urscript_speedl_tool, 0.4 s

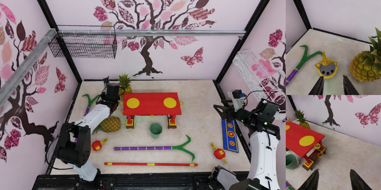R 383 585 420, -48 36 80, 85 -3 52, 54. L -210 701 591, -31 50 81, 93 0 36, 33. Camera 880, 0 77 63, 100 0 0

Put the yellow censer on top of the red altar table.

speedl(in_tool([-0.001, -0.001, 0.001, -0.01, 0.00, 0.00]), a=5) # right
rq_move(104) # right
speedl(in_tool([0.015, 0.004, 0.033, -0.01, 0.05, -0.05]), a=5) # left
rq_move(164) # left
